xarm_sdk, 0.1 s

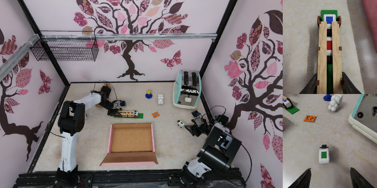R 287 -380 77, 64 48 -60, 60 -80 0, 68. L 415 75 28, -4 -64 -77, -100 7 0, 39. Camera -143 -54 879, 65 -2 -76, -3 -100 0
right.set_servo_cartesian([287.4, -380.0, 77.4, 180.0, -53.0, 37.0])
right.set_gripper_position(616)
left.set_servo_cartesian([414.9, 75.4, 28.0, -179.9, -40.0, -94.1])
left.set_gripper_position(354)

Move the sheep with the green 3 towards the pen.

right.set_servo_cartesian([284.1, -371.2, 88.9, 179.3, -56.0, 40.5])
right.set_gripper_position(623)
left.set_servo_cartesian([414.8, 75.3, 28.0, -179.9, -40.0, -94.1])
left.set_gripper_position(183)
